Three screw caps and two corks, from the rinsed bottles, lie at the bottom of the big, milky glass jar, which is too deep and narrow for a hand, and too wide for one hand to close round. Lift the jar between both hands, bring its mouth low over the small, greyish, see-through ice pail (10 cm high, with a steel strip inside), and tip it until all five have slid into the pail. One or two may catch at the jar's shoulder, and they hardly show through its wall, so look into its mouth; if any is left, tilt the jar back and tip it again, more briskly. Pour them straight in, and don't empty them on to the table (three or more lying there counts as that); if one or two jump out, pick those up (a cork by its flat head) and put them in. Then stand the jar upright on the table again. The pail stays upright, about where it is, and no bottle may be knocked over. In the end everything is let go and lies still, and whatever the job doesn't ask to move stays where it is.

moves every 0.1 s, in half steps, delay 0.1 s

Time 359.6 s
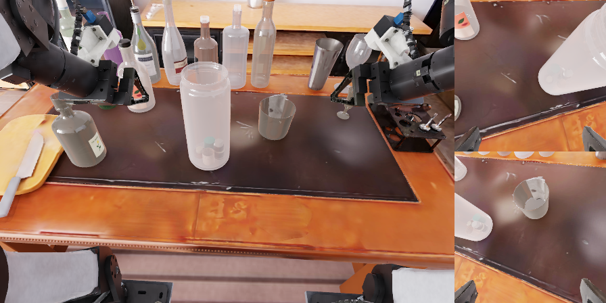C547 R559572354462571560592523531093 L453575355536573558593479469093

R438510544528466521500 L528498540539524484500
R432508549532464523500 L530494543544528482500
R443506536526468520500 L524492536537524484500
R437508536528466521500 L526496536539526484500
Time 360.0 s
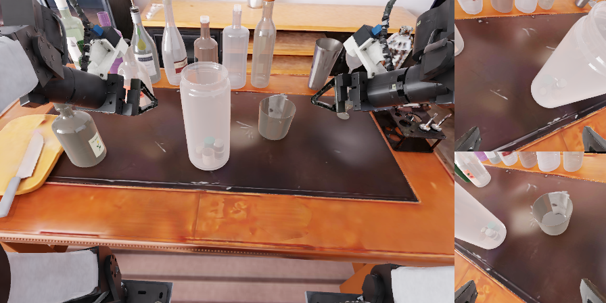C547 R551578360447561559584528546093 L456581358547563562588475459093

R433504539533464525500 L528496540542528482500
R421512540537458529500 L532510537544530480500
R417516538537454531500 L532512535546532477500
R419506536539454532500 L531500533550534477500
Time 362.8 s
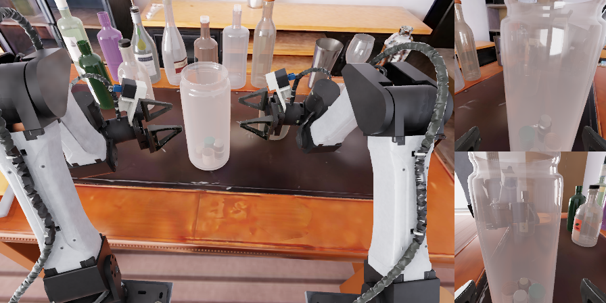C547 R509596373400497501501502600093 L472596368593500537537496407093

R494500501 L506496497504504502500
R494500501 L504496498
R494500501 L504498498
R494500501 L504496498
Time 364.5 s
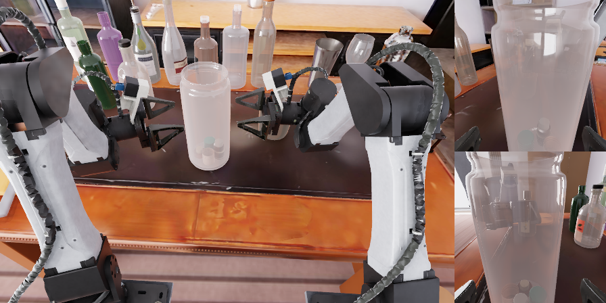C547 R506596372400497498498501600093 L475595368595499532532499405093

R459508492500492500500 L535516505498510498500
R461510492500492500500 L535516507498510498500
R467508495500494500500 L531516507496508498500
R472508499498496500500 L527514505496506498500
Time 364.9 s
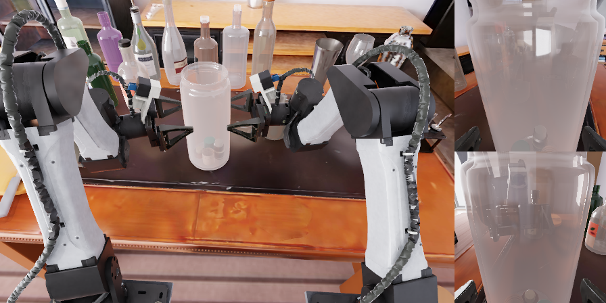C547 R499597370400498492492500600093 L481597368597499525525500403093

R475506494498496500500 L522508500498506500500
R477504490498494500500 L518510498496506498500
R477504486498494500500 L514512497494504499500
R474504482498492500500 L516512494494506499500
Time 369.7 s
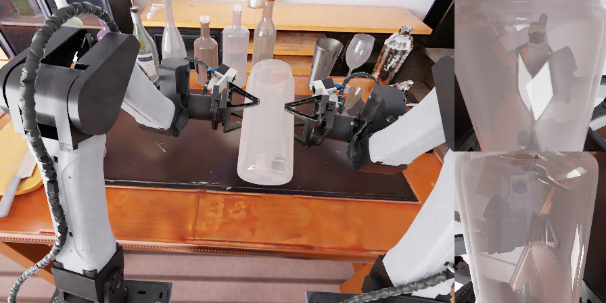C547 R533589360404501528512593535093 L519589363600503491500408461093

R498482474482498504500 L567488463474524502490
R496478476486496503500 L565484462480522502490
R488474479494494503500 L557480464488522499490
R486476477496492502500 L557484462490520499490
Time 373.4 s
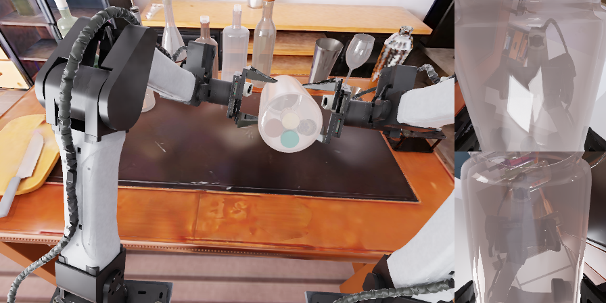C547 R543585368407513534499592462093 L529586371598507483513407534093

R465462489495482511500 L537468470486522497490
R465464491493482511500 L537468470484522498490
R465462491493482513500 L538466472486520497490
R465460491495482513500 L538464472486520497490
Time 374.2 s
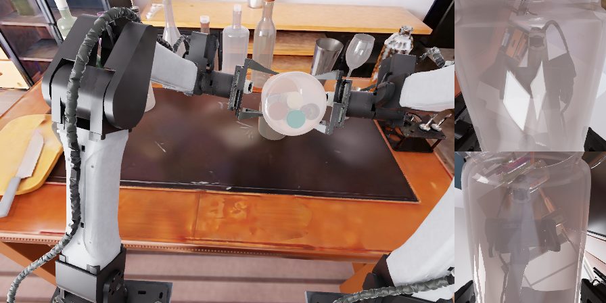C547 R543584371407515533496586449092 L530584374598508483516413547093

R463454493495482513500 L540460474487522495490
R461452492495482515500 L540458472487522495490
R461454490493482515500 L539462470485522495490
R461456490491482515500 L539462470485522495490
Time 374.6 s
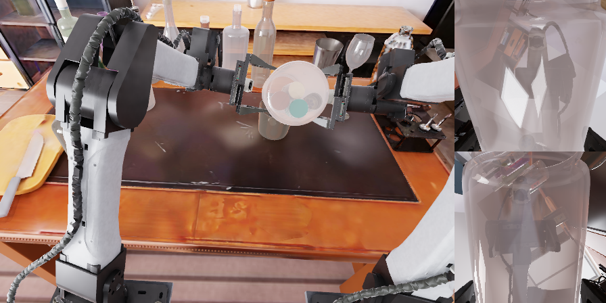C547 R544582374407516532495583444092 L530583376598509482517416552093

R461454492491480515500 L539462470483522496490
R459454492491480515500 L539462470485522495490
R459454490494482517500 L539462470485522495490
R459456490494482517500 L541464468485522495490
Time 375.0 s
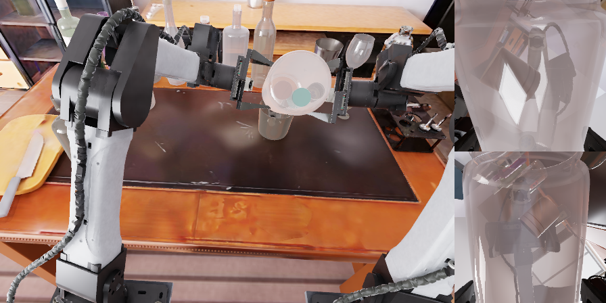C547 R545581376406517530494578438092 L531582378598509482518421558092

R459456490494482517500 L541462468485522493490
R459452492494482517500 L542460472487522493490
R457452492494482517500 L542460472487522493490
R457448496492484519500 L542458474485522493490
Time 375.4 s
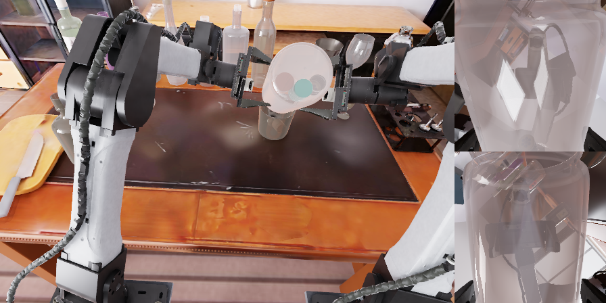C547 R545580378406518529493574433092 L531581380598509482519425563092

R458448498488484519500 L544456476482522496490
R456448502482484520500 L544456480476522496490
R457446508476484522500 L547454483472522499490
R455446510470484525500 L547456485466522499490
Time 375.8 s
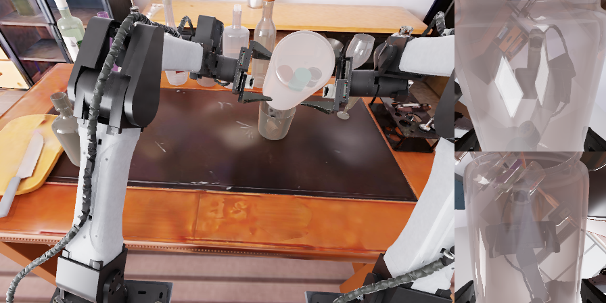C547 R546579382406519528492568427092 L532579385598509482520431570092

R453448511466484525500 L547458483462522500490
R452450501472484525500 L544462474468522497490
R449452495474484525500 L543464468470522497490
R449452493476486522500 L543464466471522495490
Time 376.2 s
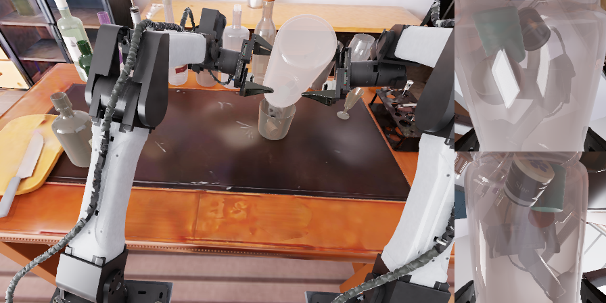C547 R547578387405520524491556418092 L533579389598510482521442579092

R449448495480486522500 L545462468475524494490
R447450495482488522500 L545462466477524494490
R445450495482488522500 L545462466477524492490
R445452493482488522500 L543464464477522492490
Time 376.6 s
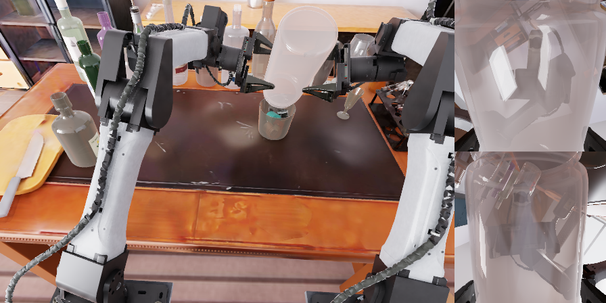C547 R548578391405520522490548413092 L534578392598511481522450584092

R445454493482488522500 L545466464477522492490
R443454489486488521500 L542466460483522492490
R444454485492488521500 L544464456489524491490
R442450481496490520500 L544462454493524489490
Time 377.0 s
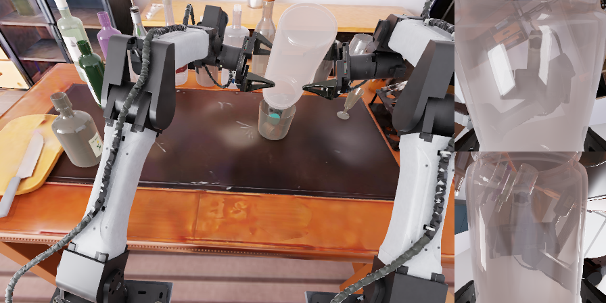C547 R548578392404521520490541409092 L534578394598511481522457588092

R442450481500490520500 L542462452495524488490
R442452479502490520500 L541464450497524488490
R442444481504490520500 L542456452501522486490
R444440481506488520500 L544452452503522486490
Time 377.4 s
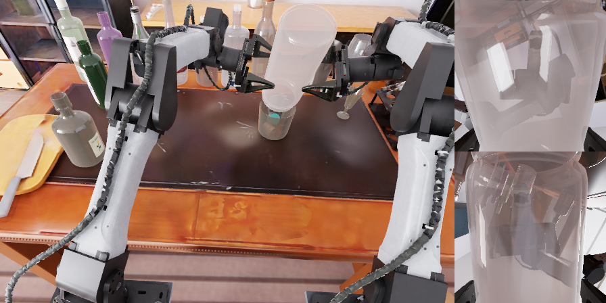C547 R548579392404521520489538408092 L534580394597511480522461589092

R442440481508488519500 L544452452503522486490
R442440481508490517500 L542452452503522486490
R442442479506490520500 L541454450501522486490
R442442479506490520500 L541454450501522486490
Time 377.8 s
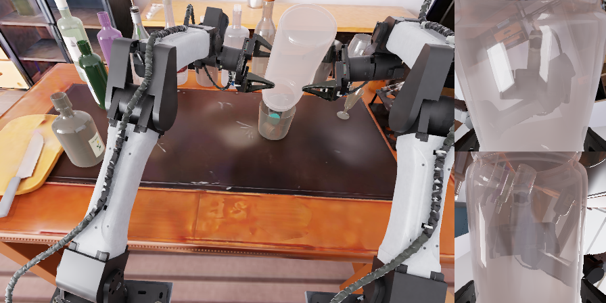C547 R548580392404520520489538408092 L534580394597511481522460589092

R444438479506490518500 L544450452503522486490
R442438479506490518500 L544450452503522486490
R441430470514490517500 L540440440512524483490
R440422460522490516500 L537430430522524480490
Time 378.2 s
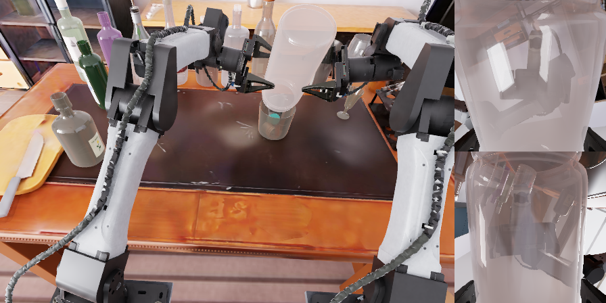C547 R548580392404521520489538408092 L534580394597511480522460589092

R440412435538490514500 L529420409538524476490
R438394418553490513500 L524402393556524473490
R441384431551488513500 L527394405554522473490
R443380429561488510500 L525388405563522470490
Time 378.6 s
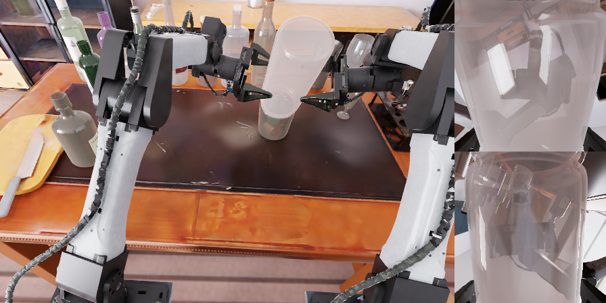C547 R546580384405521522490546412092 L532580386597511480523452585092

R444392421565488512500 L522400399565520470490
R443418409565486512500 L520426390567522469490
R447424413571484509500 L520430396573520469490
R451434428577484509500 L521438410577520468490
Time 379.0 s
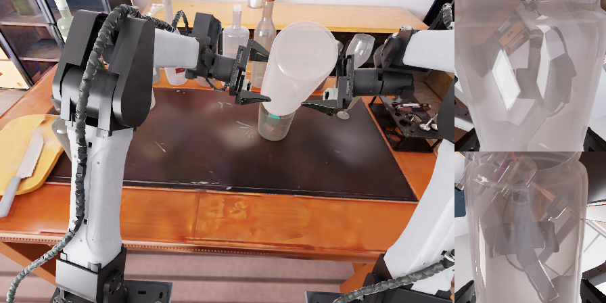C547 R544576374406520526493565424091 L530577376598509481520434572091

R453450434579482508500 L522452416578520470490
R456462438579480506500 L523462421578518472490
R458466442581478506500 L521466426580518472490
R456472442583476504500 L519470426582516472490
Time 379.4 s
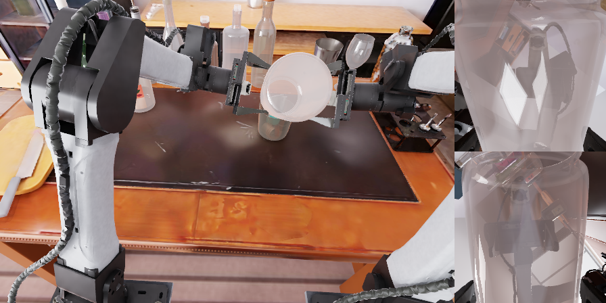C547 R542580366406518530497582443091 L528581369598508483516416552091

R454476444585476502500 L515474428582516472490
R453480448586476500500 L512478435584514472490
R449482455586474498500 L510480441586514472490
R448488463586472496500 L505486449586512474490
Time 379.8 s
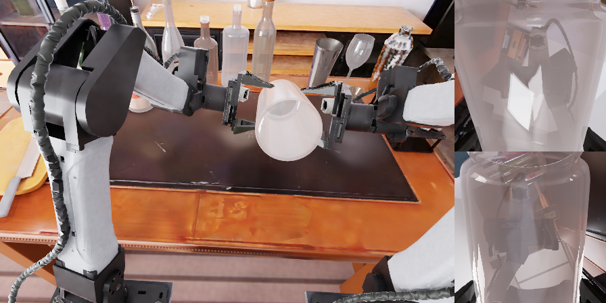C547 R540587360406514532503594467091 L526588363599506485510405528091

R445494471586470496500 L502490458586512474490
R444484479586470494500 L503480468586512474490
R447476487584472494500 L503476474582512476490
R447468491582472494500 L504468478580512478490
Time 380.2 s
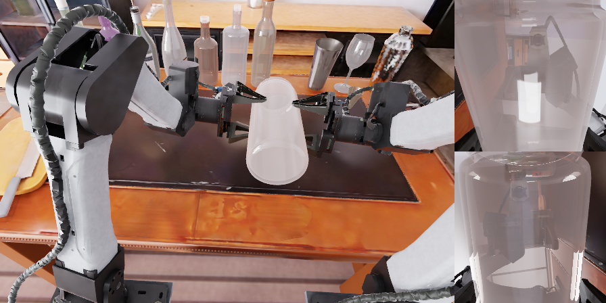C547 R536591359406510531510599498091 L522592362599504490504400498091

R445464491580472492500 L504464478578512480490
R443464491578472493500 L502466476577512483490
R443468489576472493500 L501470474575512483490
R441470492578474493500 L500476474575512485490
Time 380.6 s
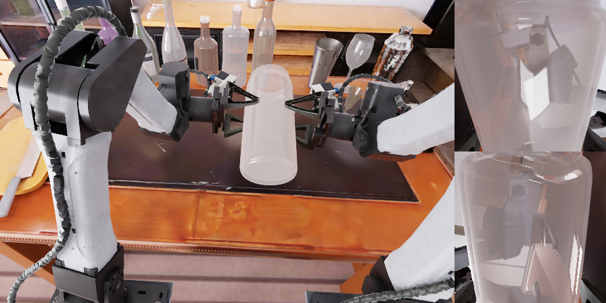C547 R532590362404506529514595528091 L518590364600501494499405468091

R441470494578474493500 L500478474573512487490
R439468496578474493500 L500478474573512489490
R440464498580476492500 L500478474573512489490
R440468498580478492500 L501482474575512491490
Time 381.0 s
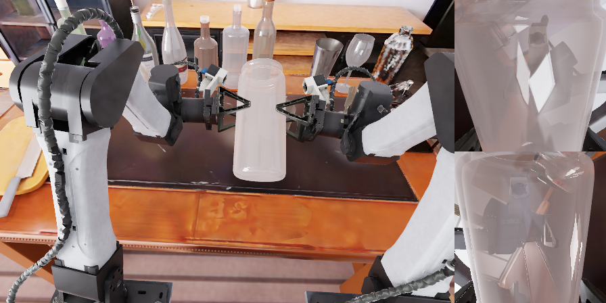C547 R528590364403502524515583553091 L514591366600499498498418443091

R439472496580478492500 L501488472573512491490
R439474494582478494500 L501492472574512493490
R439476496582480494500 L501492472574510493490
R441476494582480494500 L503494472574510495490
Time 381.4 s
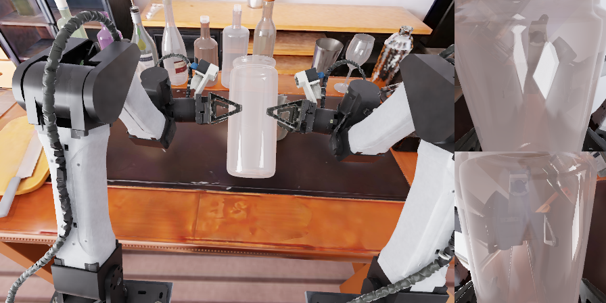C547 R523592366402500519515564575091 L509592368600498501499437422091

R441474492582482494500 L505494471574512497490
R443472491582484496500 L509492471574512499490
R445474491582484496500 L509496471572512499490
R447474489582484496500 L513496473572512499490
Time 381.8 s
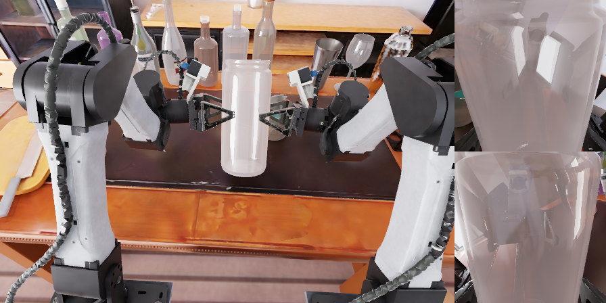C547 R519593368401498514512539591091 L505592369600498502501463407091

R449472489582486496500 L515496472570512499490
R452472486582486496500 L519494470570512499490
R456470484582486496500 L521490470570512501490
R460484484564488498500 L525504469552512501490
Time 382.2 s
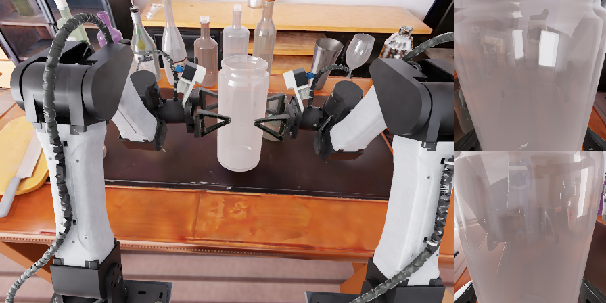C547 R518593369401498511511512599091 L504592369600498503503491400091

R462492484546488498500 L525516469534514501490
R462490484534490499500 L525516471522514500490
R464494483524490500500 L525518471512514501490
R466494483518490500500 L524518474506514501490
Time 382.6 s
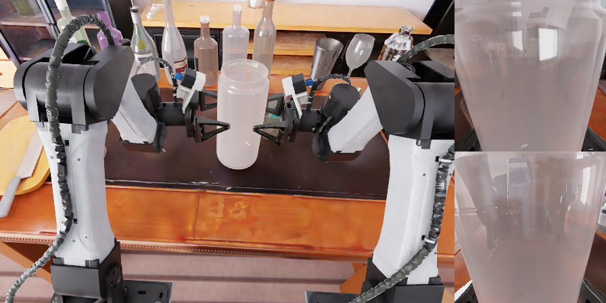C547 R517596369401498510510501599091 L503595369600499503503501400091

R466492483514490501500 L524516474504514500490
R466486483516490500500 L524510474504514500490
R468490485512490501500 L522512474502512500490
R470496485508490499500 L520516474496512502490
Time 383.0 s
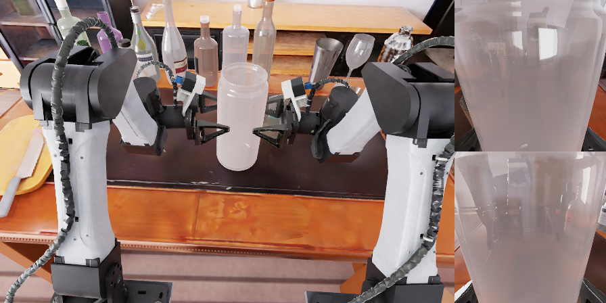C547 R517597368401498510510501599091 L503596369600498503503502400091

R472502485504490500500 L520522474494512503490
R472502485502490500500 L520522474492512503490
R472502485502490500500 L520522474492512503490
R472502485502490500500 L520522474492514501490
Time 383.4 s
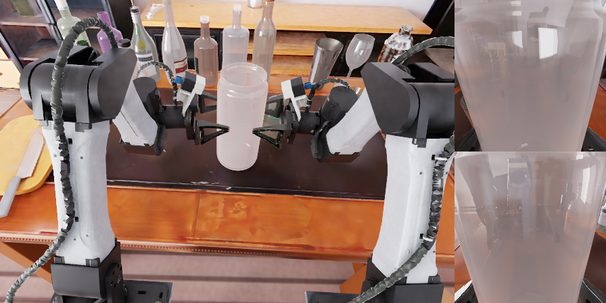C547 R517597369401498510510500599091 L503596369600499503503502400091

R474502484502490500500 L520522474492514501490
R474502484504490500500 L520522474494514501490
R474502482504490500500 L522520474494514503490
R474502482504492500500 L522520474494514503490
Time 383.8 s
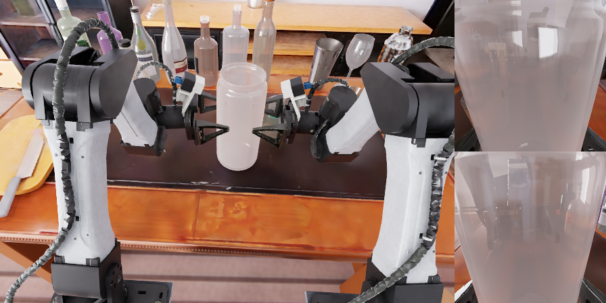C547 R517597369400498510510501600091 L503596369600498503503502400091

R474502484504492500500 L521520472494514503490
R474502482504492500500 L521520472494514503490
R474502482504490500500 L521520472494514503490
R483502488502494500514 L514514481496510502514
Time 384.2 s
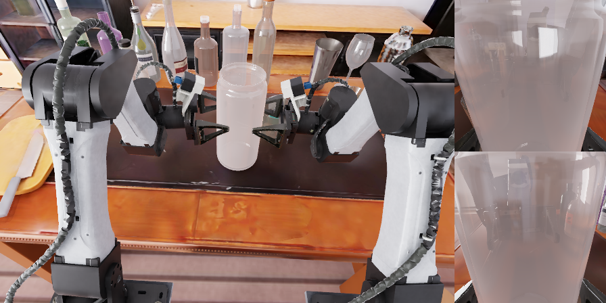C547 R517597369401498510510501600091 L503596369600498503503502400091

R489502493502496500500 L509508489498506500500
R500502496500500500500 L499504494498502500500
R512500501500504500500 L490498501500498500500
R528496499500508500500 L476494500500494500500
